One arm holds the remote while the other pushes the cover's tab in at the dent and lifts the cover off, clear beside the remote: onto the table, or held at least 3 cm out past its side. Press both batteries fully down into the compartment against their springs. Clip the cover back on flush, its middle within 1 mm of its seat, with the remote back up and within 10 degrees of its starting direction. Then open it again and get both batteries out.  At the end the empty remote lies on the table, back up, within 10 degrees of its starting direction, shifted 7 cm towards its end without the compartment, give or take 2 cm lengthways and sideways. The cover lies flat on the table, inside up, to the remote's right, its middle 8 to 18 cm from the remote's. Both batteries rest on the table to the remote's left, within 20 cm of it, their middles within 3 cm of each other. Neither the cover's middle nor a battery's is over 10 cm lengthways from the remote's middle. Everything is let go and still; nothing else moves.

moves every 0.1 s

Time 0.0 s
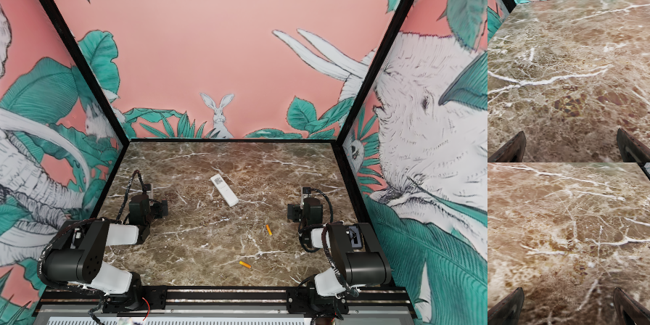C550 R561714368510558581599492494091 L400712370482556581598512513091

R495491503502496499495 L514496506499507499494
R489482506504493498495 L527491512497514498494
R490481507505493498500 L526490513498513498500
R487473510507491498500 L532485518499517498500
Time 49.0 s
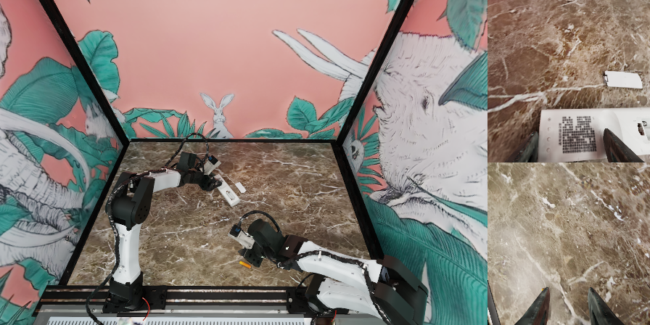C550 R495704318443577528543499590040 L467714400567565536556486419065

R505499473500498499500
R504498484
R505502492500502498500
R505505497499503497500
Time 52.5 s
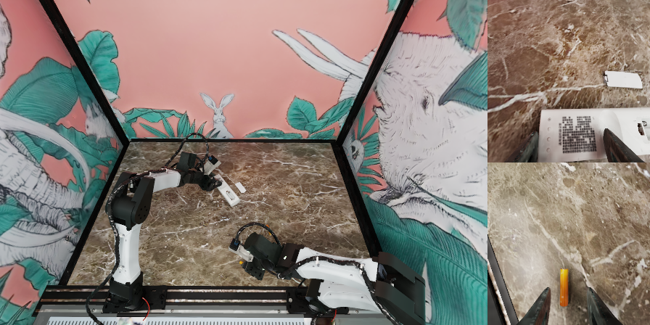C550 R497711310452585522541499591037 L467714400567565536557486419065

R477493507500500501490
R476495508500500501491
R485499505500501501494
R493503502500501500500
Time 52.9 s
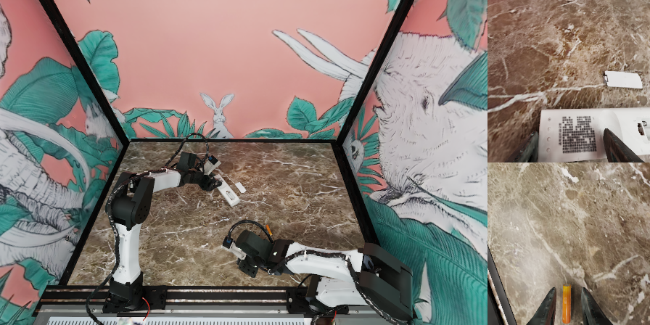C550 R492711311453586521541500591027 L467714400567565536557486419065

R498507500499501498500
R500511499498500497500
R500514499498500496500
R500512499498500497500
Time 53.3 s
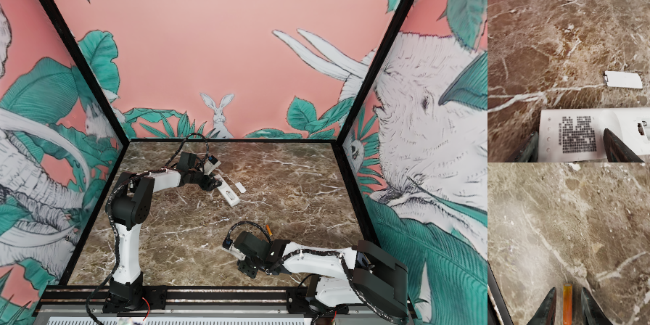C550 R493714311457588519541500591026 L467714400567565536557486419065

R500510500499500497500
R500509500499500497500
R499507500
R499507500499500498500
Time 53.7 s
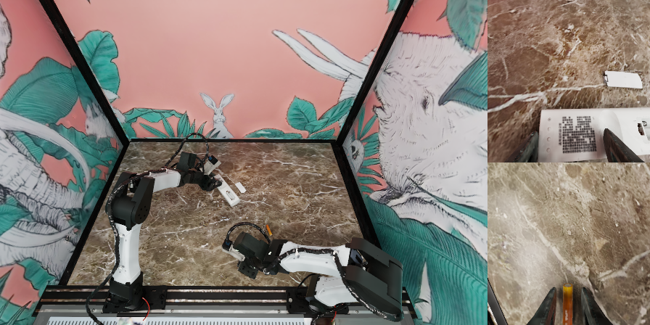C550 R494717311460590518541500591026 L467714400567565536557486419065

R499508500499500498500
R499507500
R498504500
R498501501
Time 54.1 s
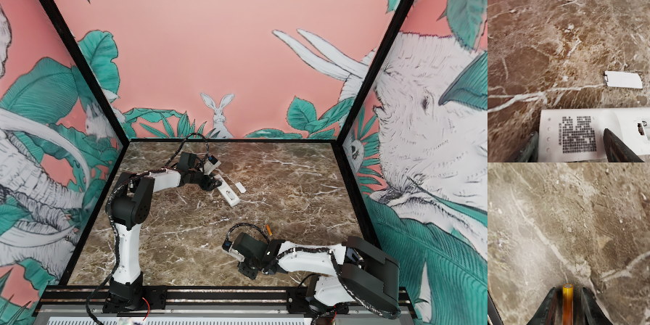C550 R494719310461591517541500591026 L467714400567565536557486419065

R498501501
R498501501
R498501501
R498501501
R498501501
R498501501
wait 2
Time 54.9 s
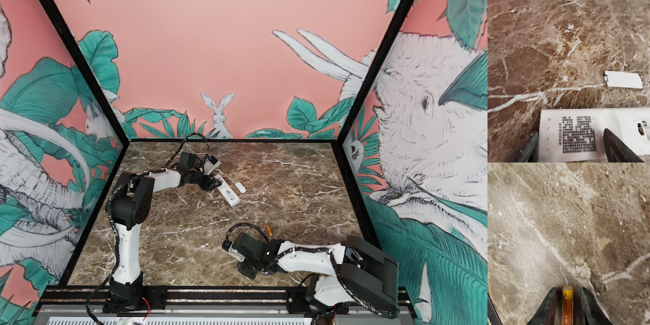C550 R494719311461590517541500591026 L467714400567565536557486419065

hold
hold
R500499500500500500495
R500498500500500501495
R501498500500500501490
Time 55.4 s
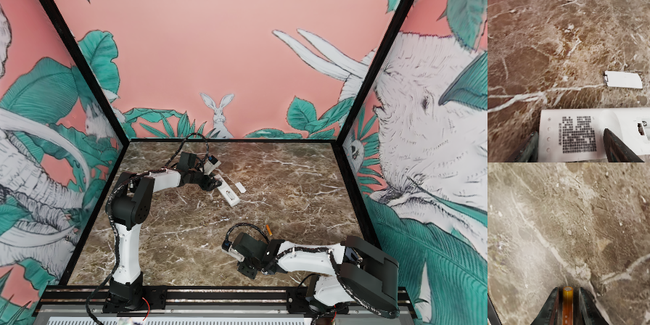C550 R493719311461590517541500591020 L467714400567565536557486419065

R501498500500500500490
R501498500500500500491
R501498500501500500493
R501498500501500500494
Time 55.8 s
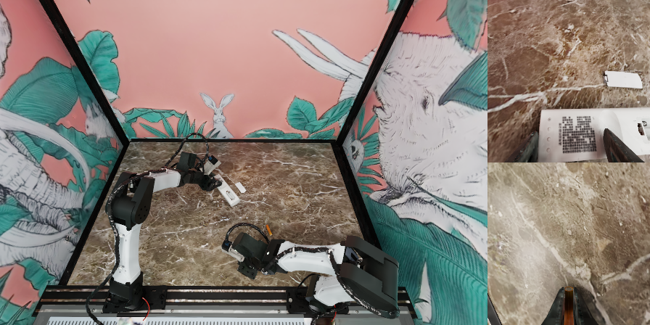C550 R493719311461590517541500591010 L467714400567565536557486419065

R501498500500500500495
R501498500500500501495
R500498500500500501495
R501498500500500500505
hold
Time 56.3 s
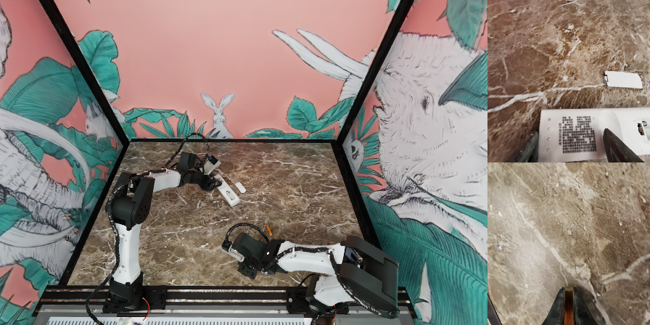C550 R493719311461590517541500591009 L467714400567565536557486419065

hold
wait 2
R495480503502500505500
R490461505504500509500
R489456509505501509500
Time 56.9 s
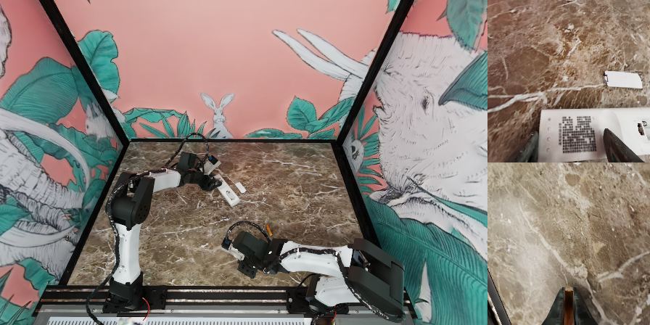C550 R492712312456588520541500591009 L467714400567565536557486419065

R492462512504502507500
R498487522501505500500
R501505531499507495500
R499510530499506495500
